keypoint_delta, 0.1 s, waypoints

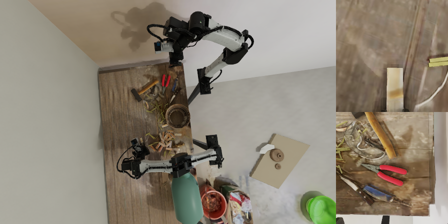R 6 657 394, -43 90 -5, -12 0 99, 94. L -186 944 -100, -8 81 58, 92 -16 36, 14. Camera 960, 0 99 14, 100 0 0

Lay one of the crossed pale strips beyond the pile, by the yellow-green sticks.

R500500500 L494502497487498501495494504
